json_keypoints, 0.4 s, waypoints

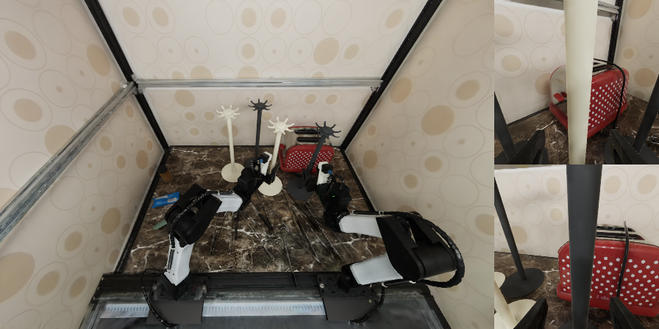R 411 -234 191, 98 17 -4, 17 -99 0, 61. L 446 -58 204, 77 -63 2, -63 -77 0, 61. Camera -54 65 795, 64 -2 -77, -1 -100 1
{"right": {"points": [292.9, -254.4, 195.4, 404.1, -194.0, 191.3, 418.0, -273.7, 191.1]}, "left": {"points": [352.8, 17.4, 201.4, 420.2, -89.7, 204.2, 471.3, -27.1, 204.0]}}

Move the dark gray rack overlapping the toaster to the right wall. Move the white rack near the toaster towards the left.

{"right": {"points": [315.2, -251.7, 197.9, 426.7, -192.1, 195.1, 440.1, -270.7, 194.6]}, "left": {"points": [365.3, 5.1, 196.7, 433.6, -101.3, 195.8, 483.8, -39.1, 195.4]}}
